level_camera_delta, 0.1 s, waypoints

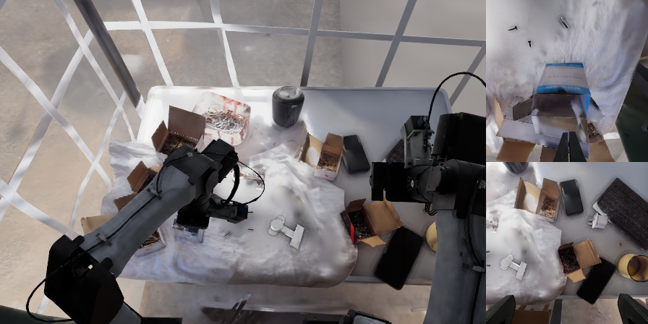R 288 600 272, 3 89 45, 100 -1 -4, 92. L -127 761 259, -17 98 0, -10 -2 -100, 3. Camera 903, -2 88 47, 100 2 0

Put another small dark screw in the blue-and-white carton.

R500500500500500500500 L492523498500500500497
